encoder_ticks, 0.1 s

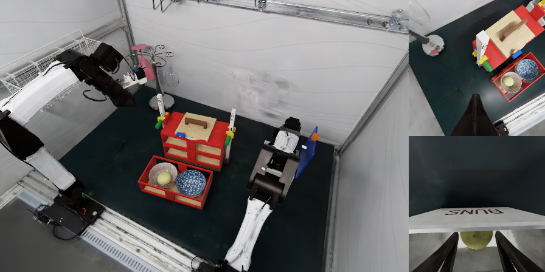R joints -3 131 105 -42 -1 -5, 532 -326 44, 37 -1 -93, 5 -100 3, 67. L joints -10 86 99 -75 9 17, 330 224 291, 43 -25 -87, -48 -88 1, 0. Camera -134 -299 817, 61 30 -73, 44 -90 0
2013,3544,3244,1570,2041,1988,67,1938,3029,3175,1191,2153,2239,0

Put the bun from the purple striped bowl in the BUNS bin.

2014,3516,3364,1427,2044,1986,66,1938,3029,3175,1191,2153,2239,0
